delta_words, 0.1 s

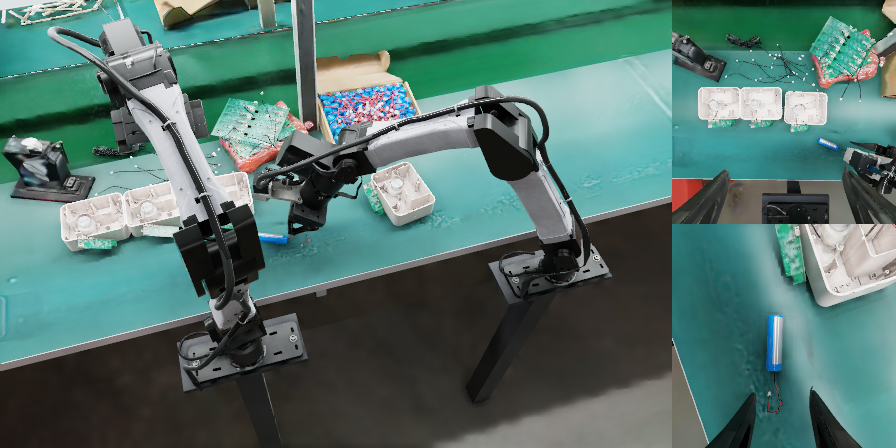R -82 941 667, -46 89 4, 7 -1 100, 43. L -278 703 665, -12 90 42, 96 1 27, 92. Camera 1004, 0 82 57, 100 0 0

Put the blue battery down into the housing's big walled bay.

R left 5 down 12 near 5 tipnear 1 cw 1 open 2 L right 0 tipaway 0
